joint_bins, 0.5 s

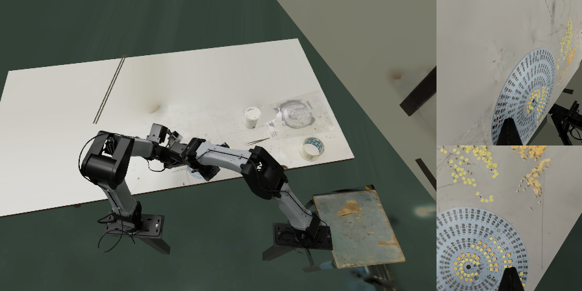R joints 64 133 106 -69 20 112, 234 43 32, 26 -24 -94, -73 -68 -2, 2. L joints -12 100 37 -8 43 -25, 269 139 14, 11 -71 -70, 5 -69 72, 0. Camera -182 4 1000, 48 1 -88, 6 -100 2

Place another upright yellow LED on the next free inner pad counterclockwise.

128 128 128 128 127 128 0 128 128 128 128 128 128 0
